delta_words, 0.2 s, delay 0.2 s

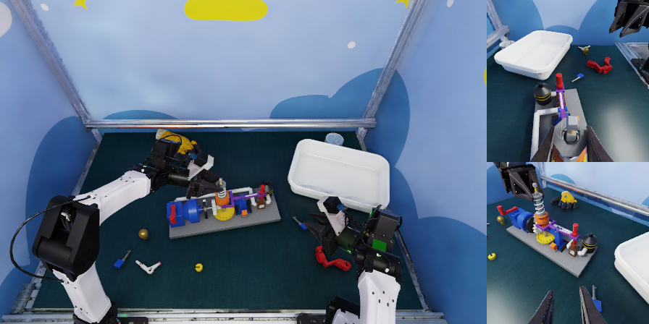R 186 686 357, -66 37 65, 71 0 71, 24. L -76 698 484, 94 33 1, 1 -2 -100, 31. Camera 883, 0 77 64, 100 0 0

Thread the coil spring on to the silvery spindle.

R right 0 open 1 L right 0 tipaway 0 open 11
